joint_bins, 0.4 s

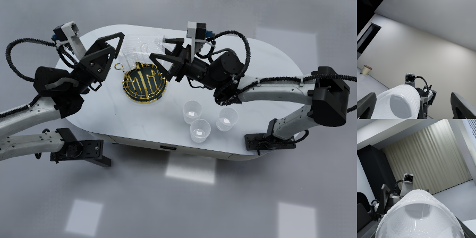R joints 66 85 53 57 -5 28, 169 21 404, 28 86 42, 92 -11 -39, 76. L joints -52 58 35 59 16 -46, 163 119 438, 27 -78 56, -88 4 48, 93. Camera -196 -29 854, 35 0 -94, -4 -100 -2

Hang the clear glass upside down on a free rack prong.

128 129 129 129 129 127 188 128 128 128 129 128 129 255
